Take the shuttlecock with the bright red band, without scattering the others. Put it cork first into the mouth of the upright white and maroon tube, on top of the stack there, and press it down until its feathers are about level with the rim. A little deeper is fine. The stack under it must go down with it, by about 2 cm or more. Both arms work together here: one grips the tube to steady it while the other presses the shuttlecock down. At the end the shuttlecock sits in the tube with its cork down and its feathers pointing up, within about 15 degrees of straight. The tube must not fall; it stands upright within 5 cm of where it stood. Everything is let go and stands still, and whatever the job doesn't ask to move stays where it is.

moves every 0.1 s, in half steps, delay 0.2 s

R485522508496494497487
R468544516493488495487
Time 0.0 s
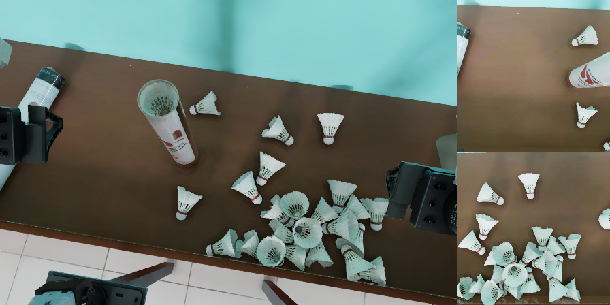C575 R567610273507588547599501483092 L431608294507587549599499486092

R456560520491486491494
R454562518491486489500
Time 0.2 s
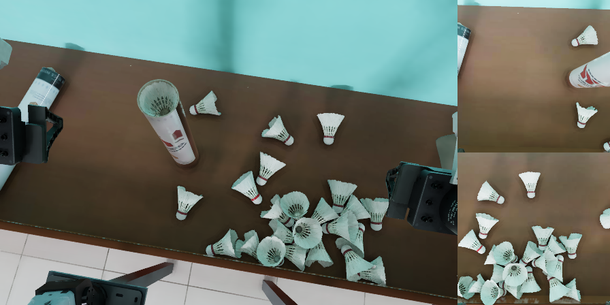C575 R565614274506589545599500487080 L431608294507587549599499486092

R458558515492488487500
R473536507497494488500
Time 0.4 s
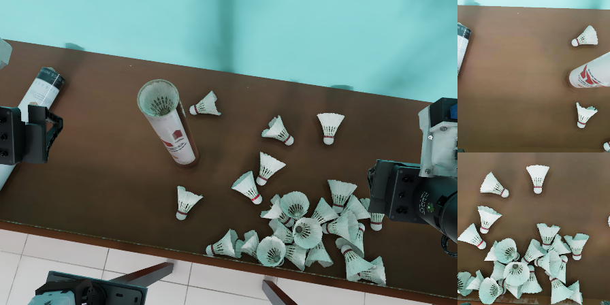C575 R560621276505591542600498493080 L431608294507587549599499486092

R475536507497494488500
R469542512499492488500
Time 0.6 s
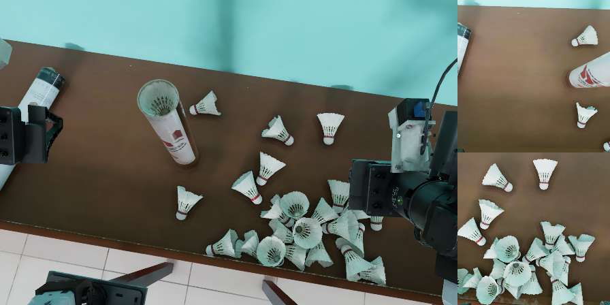C575 R557625277506592540600496496080 L431608294507587549599499486092

R459556513494488487500
R473540507497492490500
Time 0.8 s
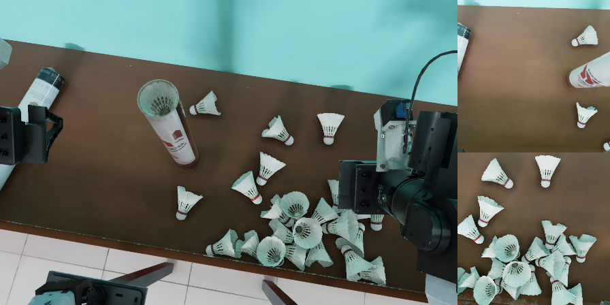C575 R554630279507592539600492500080 L431608294507587549599499486092

R473542509497492488500
R468552514496492486500
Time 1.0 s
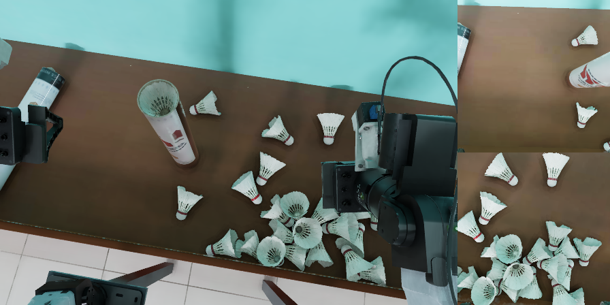C575 R550634279508593537599490504080 L431608294507587549599499486092

R458566515492488487500
R473550509493494489500
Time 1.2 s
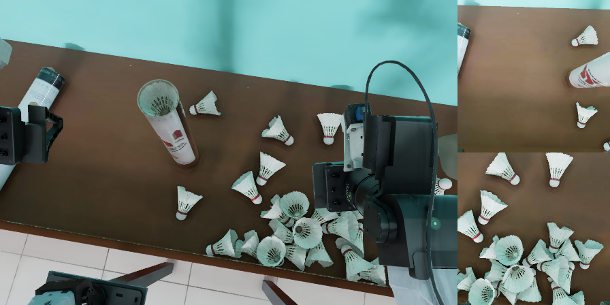C575 R548638281509592538599487508080 L431608294507587549599499486092

R475550507495494489500
R467552510498490486500
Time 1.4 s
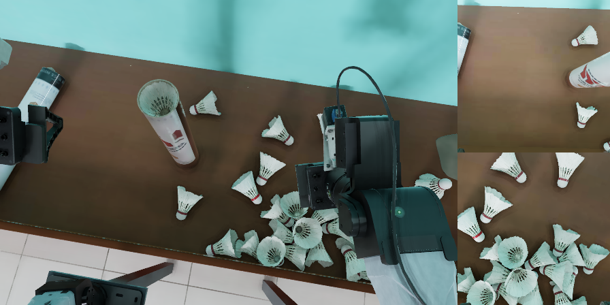C575 R544643281510593534598485512080 L431608294507587549599499486092

R457566509494488485500
R470552506495492489500
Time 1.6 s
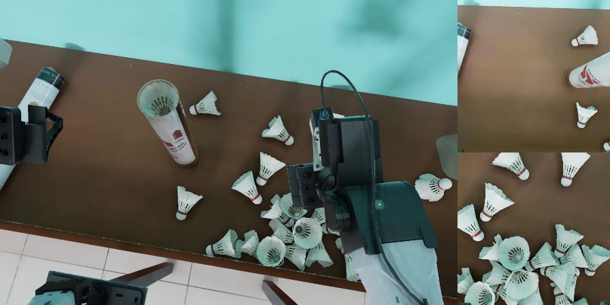C575 R541647283511593535597483515080 L431608294507587549599499486092

R472550505497492488500
R469552508498492486500
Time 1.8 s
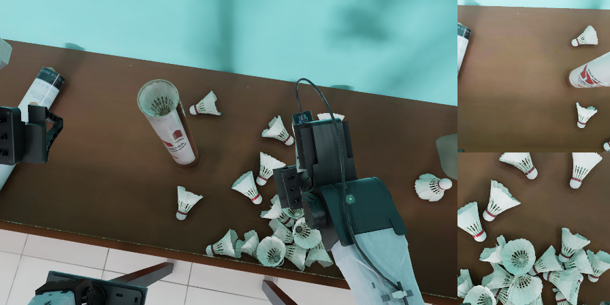C575 R537653283513594533596480520080 L431608294507587549599499486092

R456566505496488484500
R472552501496492486500
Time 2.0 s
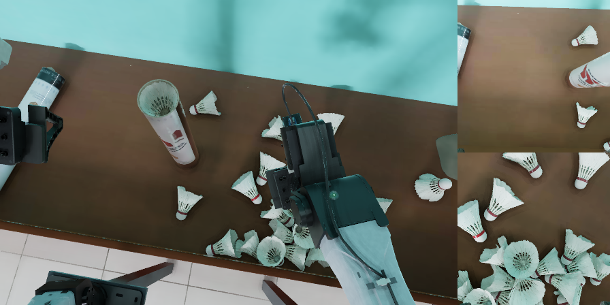C575 R535656284514593534595478522080 L431608294507587549599499486092

R474550499498492486500
R468552504502490486500
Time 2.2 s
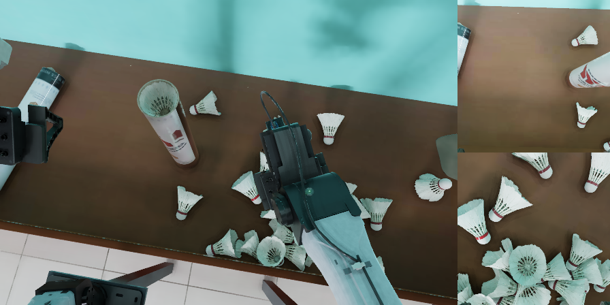C575 R531663283516594532593475527080 L431608294507587549599499486092

R458566501500486484500
R473552497498492486500
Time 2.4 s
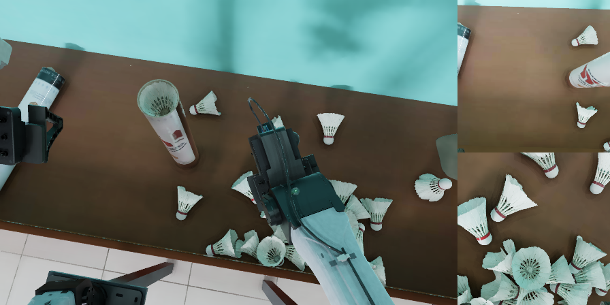C575 R528666284517593534592473530080 L431608294507587549599499486092

R473550495498492486500
R468552500502490486500
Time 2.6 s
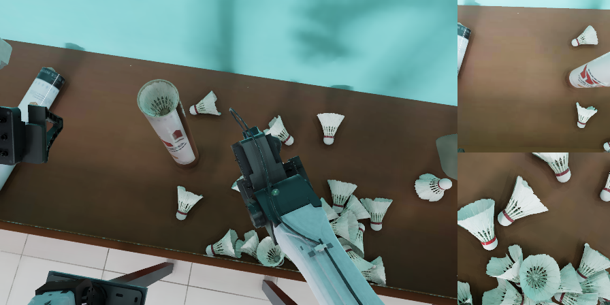C575 R524672283519593532589470534080 L431608294507587549599499486092

R457568497502486484500
R473552495500492486500
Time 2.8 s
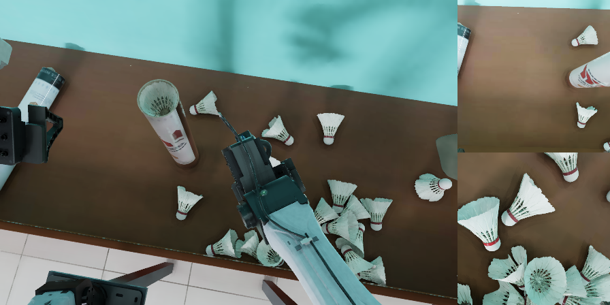C575 R521676284520592534587468537080 L431608294507587549599499486092

R477548495500492488500
R476542499505492489500
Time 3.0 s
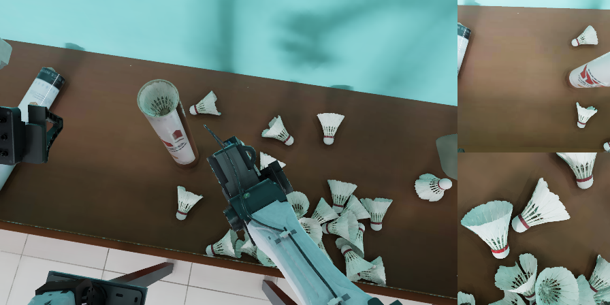C575 R518682283522592533584465541080 L431608294507587549599499486092

R473548495504490487500
R479544493502492488500
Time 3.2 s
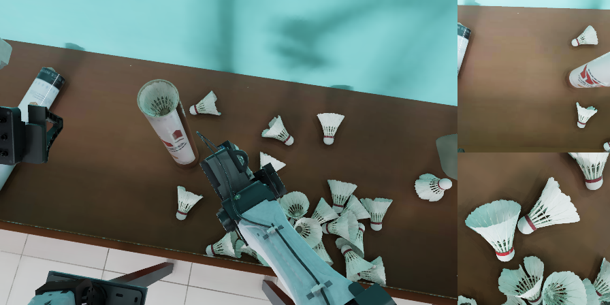C575 R516685284522591536583463542080 L431608294507587549599499486092

R483534496503494490500
R490520501503498492500
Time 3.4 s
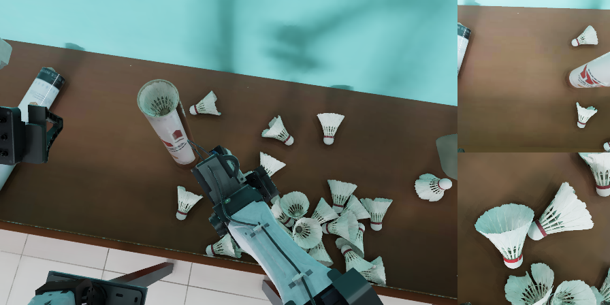C575 R513689282523590536580461545080 L431608294507587549599499486092

R492518501503498494500
R492516503503498496500
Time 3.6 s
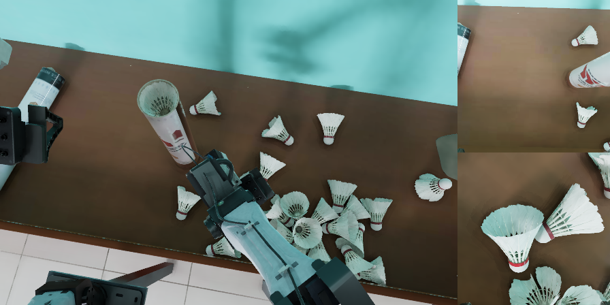C575 R512691282524590536579460547080 L431608294507587549599499486092

R490516501505496495500
R492516499503496494500
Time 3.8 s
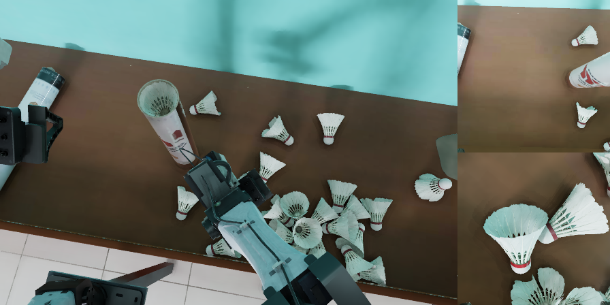C575 R511692282525590537578459547080 L431608294507587549599499486092

R492516497503496494500
R492516499503498494500
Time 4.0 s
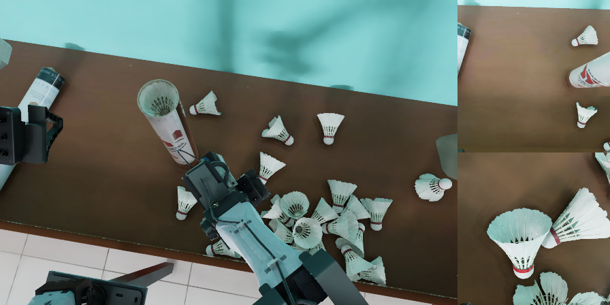C575 R510694282525589538578459548080 L431608294507587549599499486092

R494514501503498496500
R496510500
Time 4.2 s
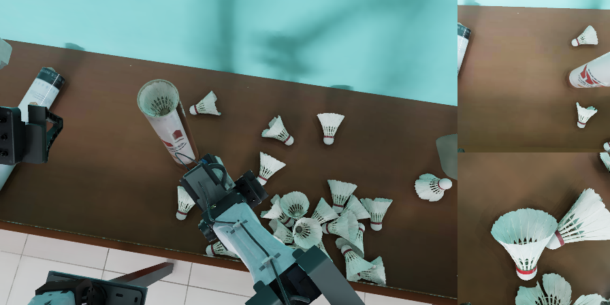C575 R510695282525589538577458548080 L431608294507587549599499486092

R500504502
hold
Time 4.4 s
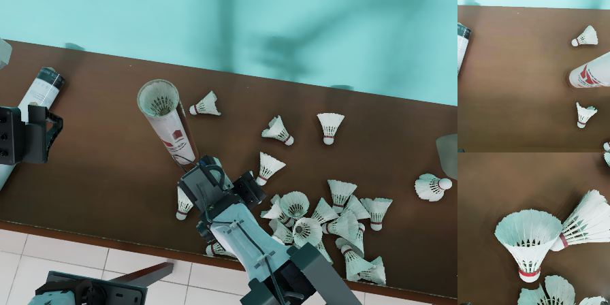C575 R509696282525589538576458549080 L431608294507587549599499486092

hold
R505522509
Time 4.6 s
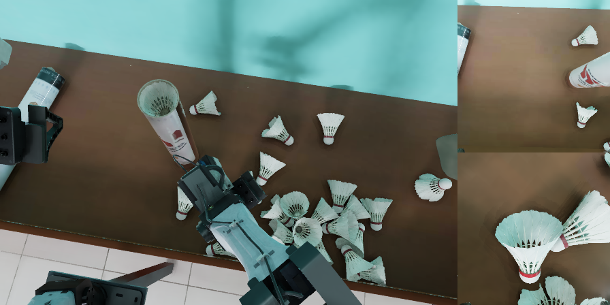C575 R509696282525589538576458549080 L431608294507587549599499486092

R508542517
R519564520499502494500
R525568519497502494500
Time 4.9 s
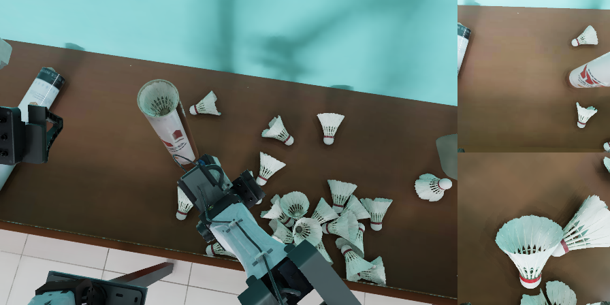C575 R508698284524588540577457548080 L431608294507587549599499486092

R527560521497502494500
R520540516
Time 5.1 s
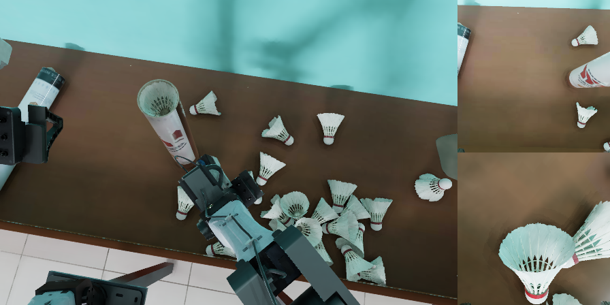C575 R509705285525588540577457547080 L431608294507587549599499486092

R514532514498500496495
R510526517500500498495
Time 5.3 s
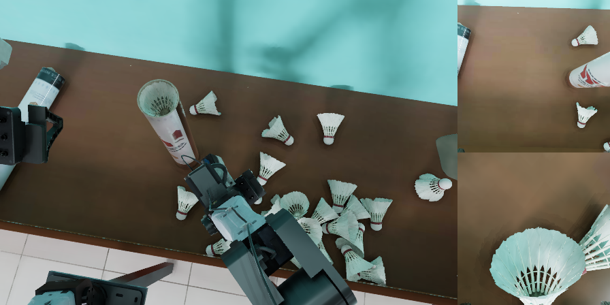C575 R511709286526588538577457547080 L431608294507587549599499486092

R508526519
R505520522
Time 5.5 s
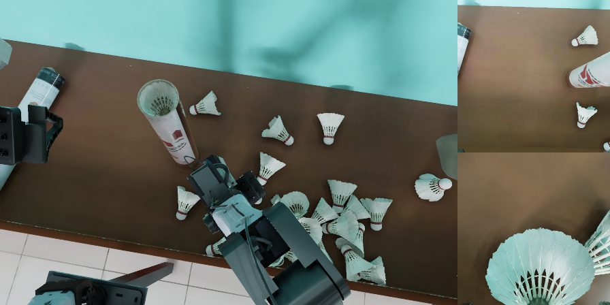C575 R512712286527589538577457547075 L431608294507587549599499486092

R503516522
R499510522
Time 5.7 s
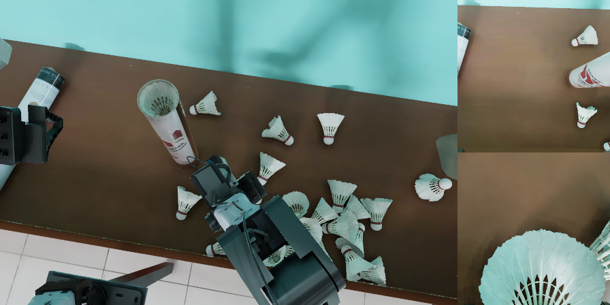C575 R513714286527589537577456547075 L431608294507587549599499486092

R497508523502500502495
R495508525504500501495
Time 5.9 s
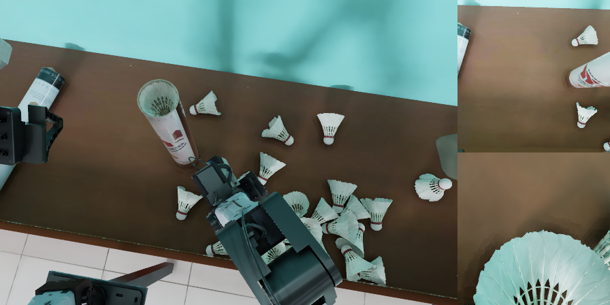C575 R514715286528589537576456547075 L431608294507587549599499486092

R496510529
R495506527
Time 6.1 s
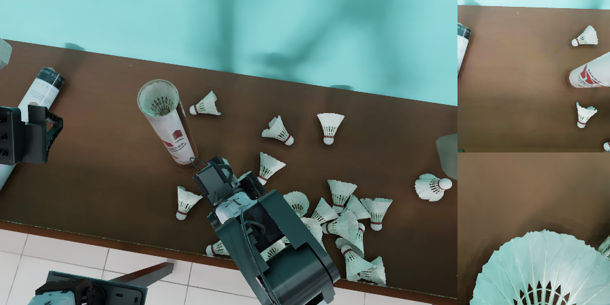C575 R514716286528589537576456547071 L431608294507587549599499486092

R499506522
R500506516
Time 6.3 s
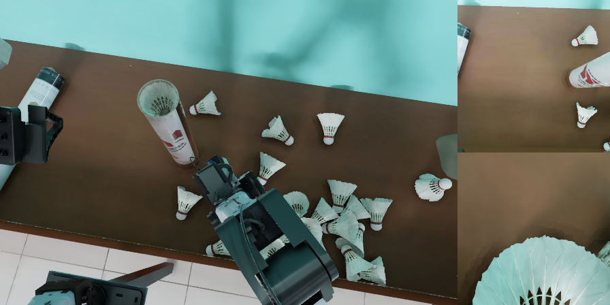C575 R514716288527588538576456547070 L431608294507587549599499486092

R500506516
R500506516
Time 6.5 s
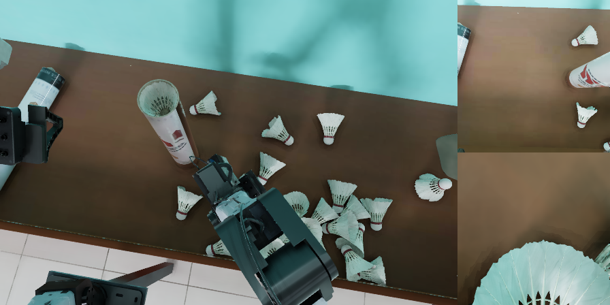C575 R514716288527588538576456547070 L431608294507587549599499486092

R500506516
R500506516
R500506516
R500506516
R500506516500500500495
R500506516500500500495
R500506514500500500493
R500504514500502502493
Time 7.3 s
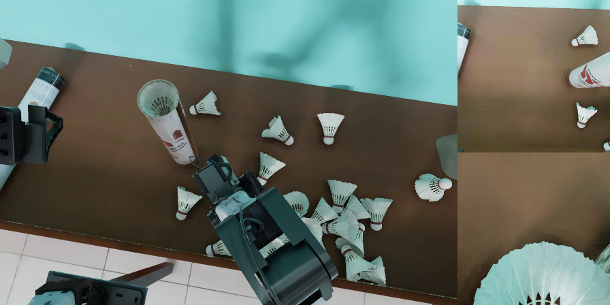C575 R514717288527588538576456547066 L431608294507587549599499486092

R500504514502502502493
R498502514502500502493
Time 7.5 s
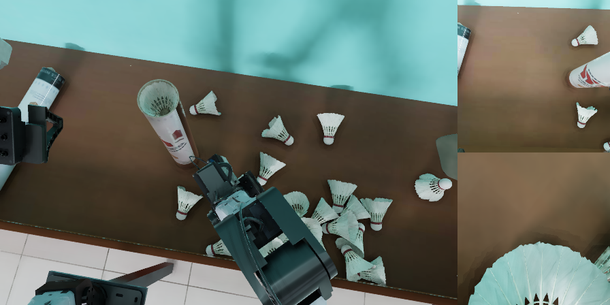C575 R514717288528588538576456547062 L431608294507587549599499486092

R498502514502500502493
R498502514500500502495
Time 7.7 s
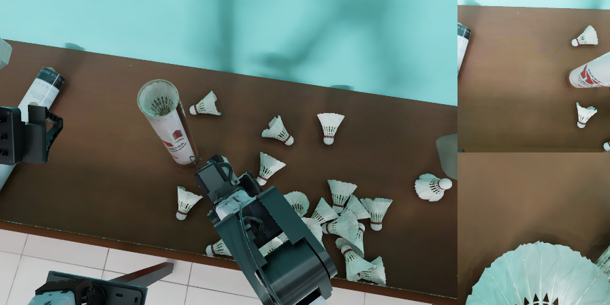C575 R514717288528588538576456547058 L431608294507587549599499486092

R498502512500500502495
R495474509500502502506 L507518505501508496500
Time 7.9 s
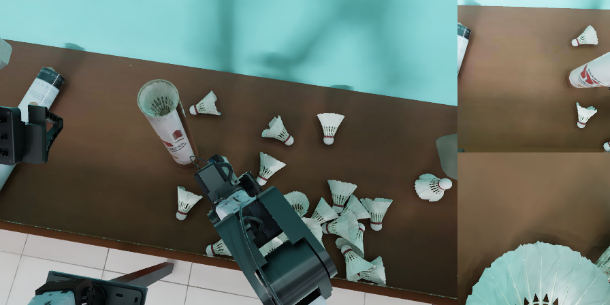C575 R514717288528588538576456547058 L431608294507587549599499486092

R492446503 L514536512505514489500
R500420498501504508500 L522550515506522485500
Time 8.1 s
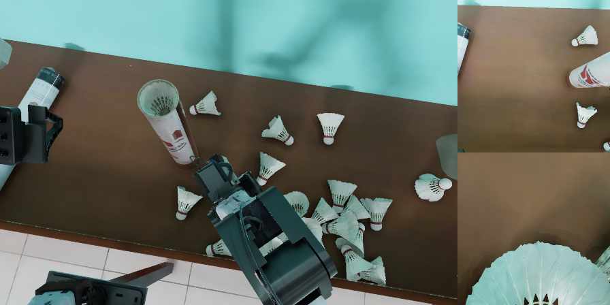C575 R514717288528588538576456547058 L431608295508587549599499486092

R499398506508508517500 L530548510510526481500
R506396499506510519500 L533544510511530478500
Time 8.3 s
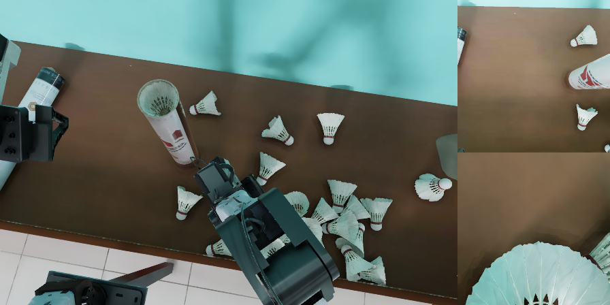C575 R516713285530589534575456549058 L432614297512586549598497483092

R508430497504510516500 L529526502510524483500
R518438498505510522500 L531526504512524482500
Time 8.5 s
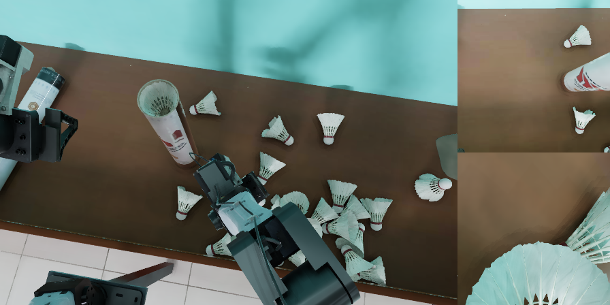C575 R516705285527589535578458547058 L433619298518585550597493477092

R527434493505510528500 L532530510518526482500
R535422494506512532500 L532538510518528480500
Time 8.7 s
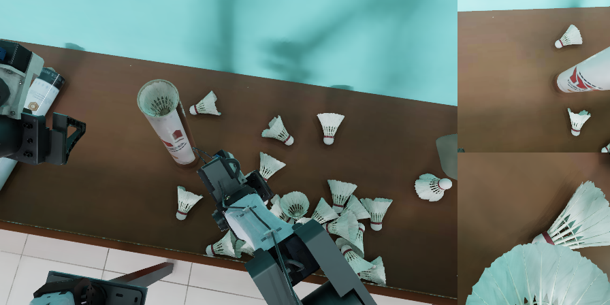C575 R517701285525590536580460544058 L435622299524583550596490472092

R517410510514506534500 L535546510519530477500
R504410518521500536500 L538546511523532477500
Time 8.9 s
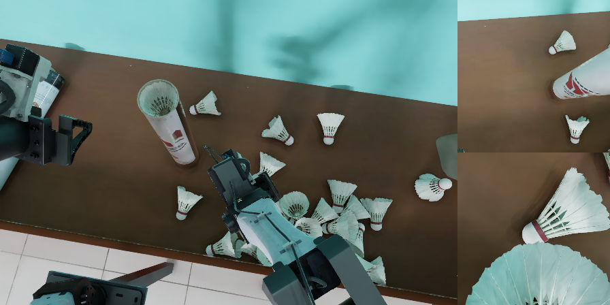C575 R522695284521591536585465539058 L436626301529580552593487467092

R496424517518494530500 L535536504519530477500
R485424522519490526500 L534530502520528479500
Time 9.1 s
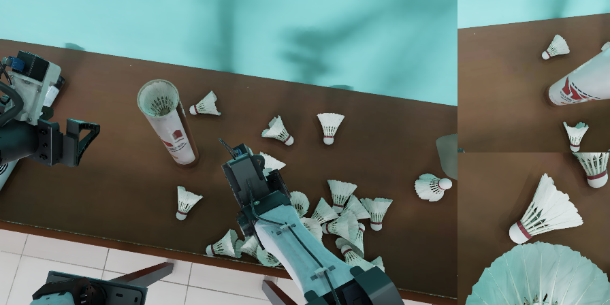C575 R523690285516590539588469536058 L438630302535577554591486462092

R475420527523488525500 L533526506524528479500
R471414530525488525500 L534532502524528479500
